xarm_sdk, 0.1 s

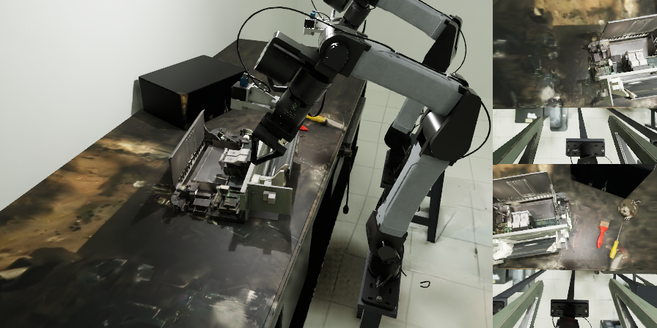R 273 -266 314, 46 3 -89, 2 -100 -2, 92. L 276 280 317, 49 1 -87, 1 -100 -1, 92. Camera 57 946 736, 30 -78 -55, -93 -36 0
right.set_servo_cartesian([273.3, -265.8, 313.9, -178.7, -27.7, 0.4])
right.set_gripper_position(850)
left.set_servo_cartesian([276.4, 280.2, 316.6, -179.5, -29.2, 0.4])
left.set_gripper_position(850)

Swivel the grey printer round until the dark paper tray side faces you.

right.set_servo_cartesian([276.7, -265.4, 311.3, -177.7, -26.8, -2.4])
left.set_servo_cartesian([278.3, 279.0, 313.1, -179.1, -28.5, -2.2])
